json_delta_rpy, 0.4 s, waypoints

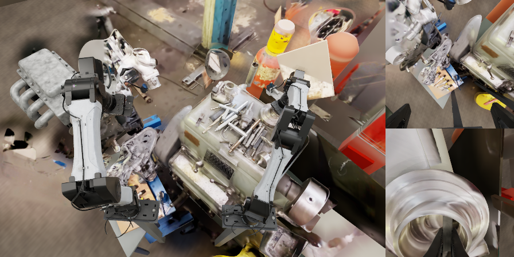R 487 -394 68, 21 -4 -98, 51 -85 15, 11. L 277 273 313, 44 -2 -90, -2 -100 1, 95. Camera -177 -7 952, 52 2 -85, 6 -100 1

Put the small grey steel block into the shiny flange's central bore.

{"right": {"position": {"x": 0.9, "y": 0.6, "z": 12.0}, "rotation": {"roll": -0.7, "pitch": -0.4, "yaw": -0.2}, "grip": 0.26}}
